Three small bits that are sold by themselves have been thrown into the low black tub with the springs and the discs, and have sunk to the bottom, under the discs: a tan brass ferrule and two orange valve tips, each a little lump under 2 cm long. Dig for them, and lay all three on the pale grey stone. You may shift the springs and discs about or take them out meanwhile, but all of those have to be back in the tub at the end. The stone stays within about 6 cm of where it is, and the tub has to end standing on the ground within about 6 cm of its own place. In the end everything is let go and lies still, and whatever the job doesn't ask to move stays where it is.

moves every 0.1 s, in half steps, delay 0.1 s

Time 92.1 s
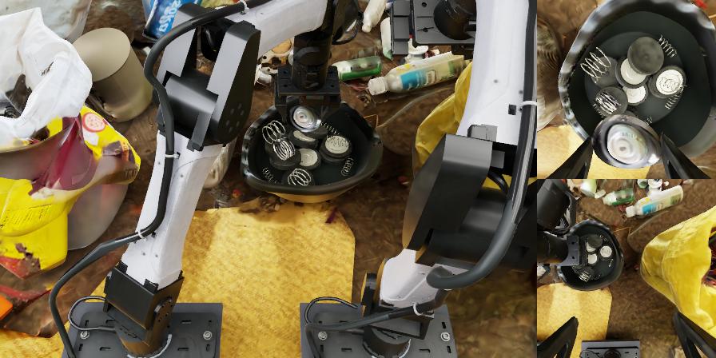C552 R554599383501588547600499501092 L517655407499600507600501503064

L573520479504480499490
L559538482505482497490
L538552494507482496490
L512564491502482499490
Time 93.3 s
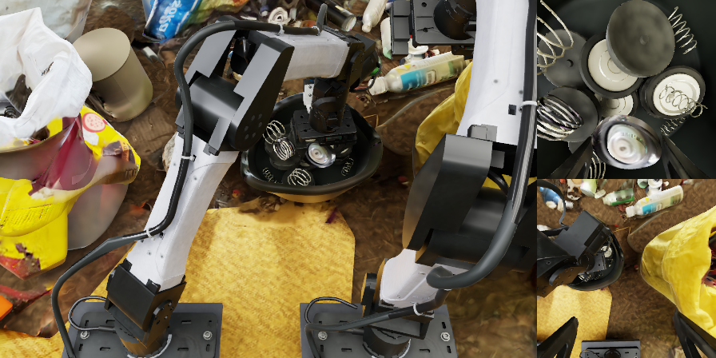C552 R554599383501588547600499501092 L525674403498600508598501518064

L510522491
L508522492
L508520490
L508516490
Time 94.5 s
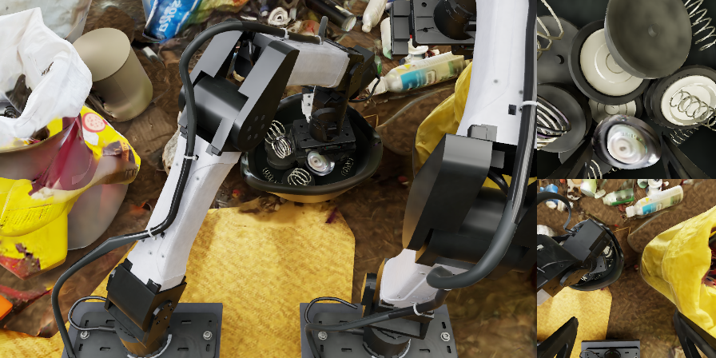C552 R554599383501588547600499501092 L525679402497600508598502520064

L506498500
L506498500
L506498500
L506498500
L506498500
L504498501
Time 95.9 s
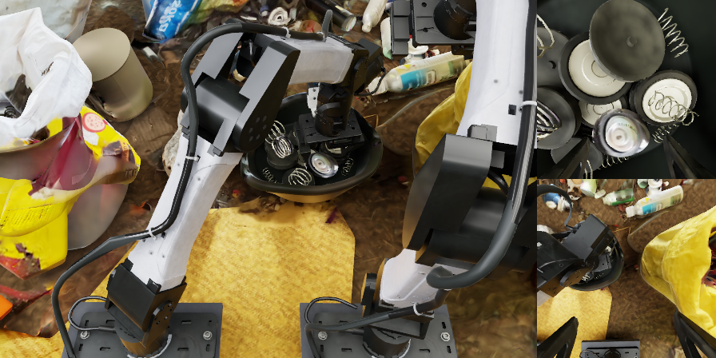C552 R554599383501588547600499501092 L528675404500599512598498520072

L502418508
L493402496508500500500
L489386489515500500500
L471364470518500504500
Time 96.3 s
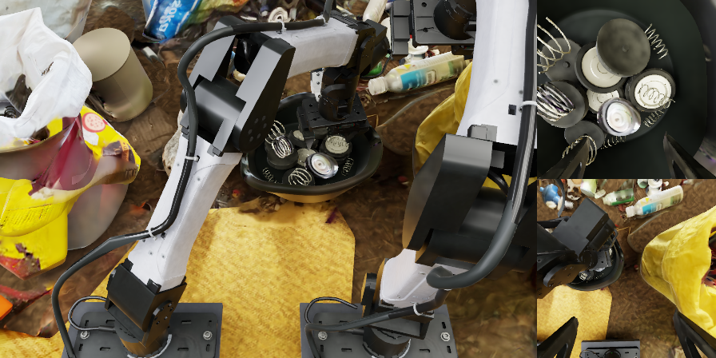C552 R554599383501588547600499501092 L528667404499599510598499520072

L459344461522498506500
L465378476522498505500
L474426495518498504500
L478472502510498506500
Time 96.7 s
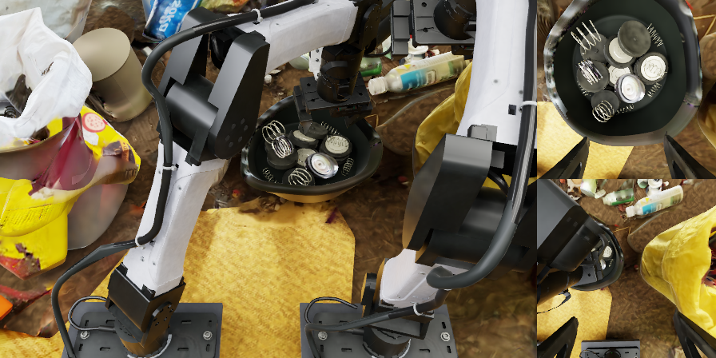C552 R554599383501588547600499501092 L526649398498599515598499519072

L478486502506498507500
L480486501506498507500
L480486501505498505500
L484488500505498503500
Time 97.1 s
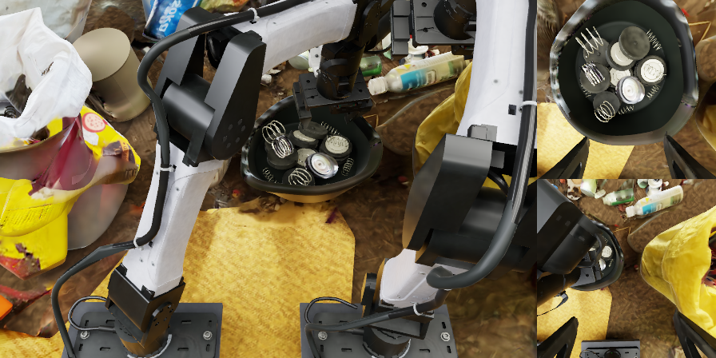C552 R554599383501588547600499501092 L525648398497598517598500519072

L487488497
L489490499
L494494500
L496500499
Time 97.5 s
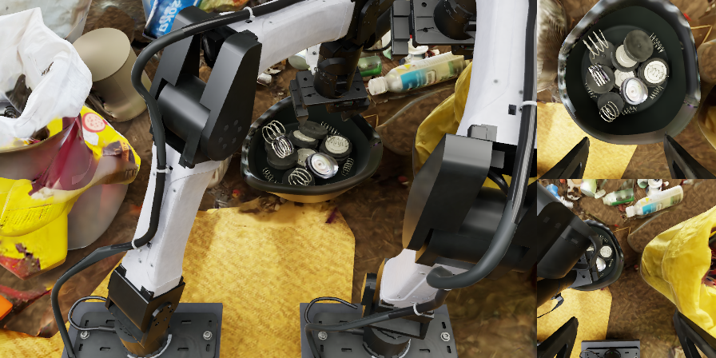C552 R554599383501588547600499501092 L524646398496598519598501520072

hold
hold
hold
hold
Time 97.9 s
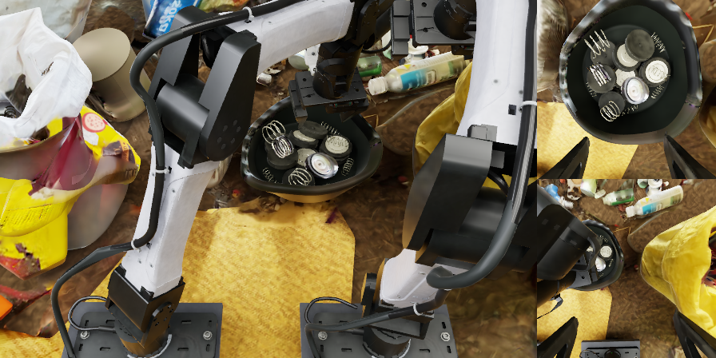C552 R554599383501588547600499501092 L523646398495598519598501520072

hold
hold
hold
hold
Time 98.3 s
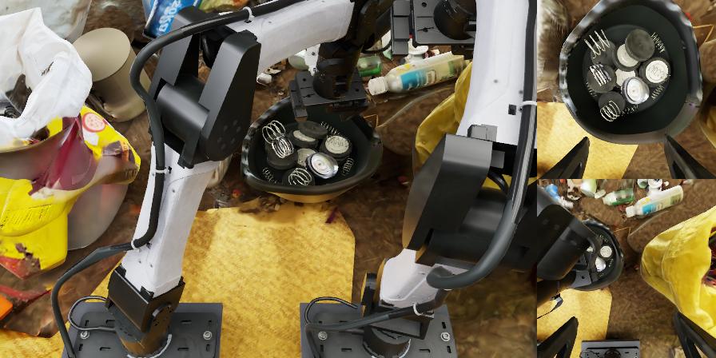C552 R554599383501588547600499501092 L523646398495598519598501520072

hold
hold
hold
hold
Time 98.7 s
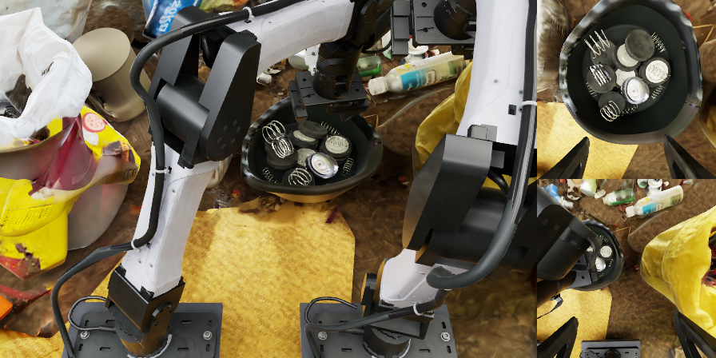C552 R554599383501588547600499501092 L523646398495598519598501520071

hold
hold
hold
hold
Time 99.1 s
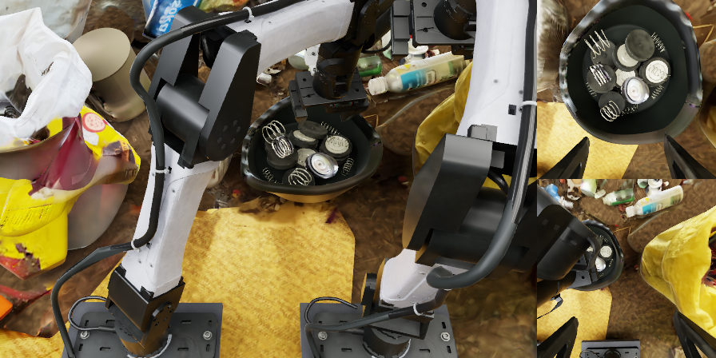C552 R554599383501588547600499501092 L523646398495598519598501520071

done
